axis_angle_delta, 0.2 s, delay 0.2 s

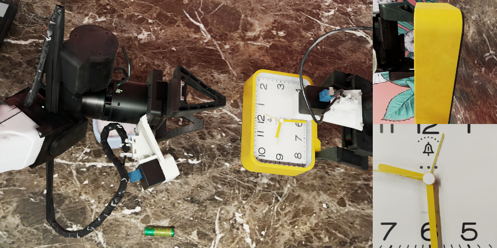R 364 -153 123, -8 57 -81, 98 18 3, 87. L 332 15 160, 21 -93 -29, -12 27 -96, 88. Camera 124 -13 754, 30 8 -95, 25 -97 0

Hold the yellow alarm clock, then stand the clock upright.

right position: -0.9 0.8 0.5; rotation: 0.76 0.65 0.00 4.8; gripper: 6.8
left position: 0.1 -1.6 0.2; rotation: -0.22 -0.47 -0.85 3.9; gripper: 8.8
